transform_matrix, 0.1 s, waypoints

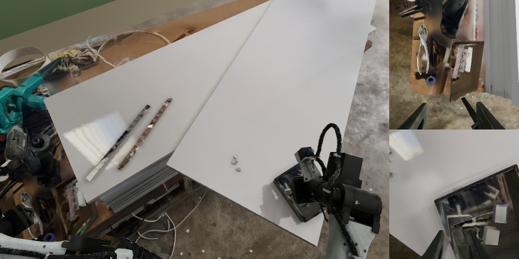R 403 -150 304, 36 23 -90, 52 -85 -1, 30. L -34 565 273, 33 38 -86, 86 -50 11, 59. Camera 97 52 970, 46 21 -86, 42 -91 0
right matrix: 0.774 0.524 0.355 0.403 0.469 -0.851 0.234 -0.150 0.425 -0.015 -0.905 0.304; gripper: 0.030
left matrix: 0.388 0.861 0.329 -0.034 0.780 -0.497 0.380 0.565 0.491 0.109 -0.865 0.273; gripper: 0.059

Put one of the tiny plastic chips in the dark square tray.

right matrix: 0.807 0.495 0.322 0.403 0.455 -0.869 0.197 -0.114 0.378 -0.012 -0.926 0.285; gripper: 0.029
left matrix: 0.389 0.860 0.329 -0.034 0.780 -0.498 0.380 0.565 0.491 0.109 -0.865 0.273
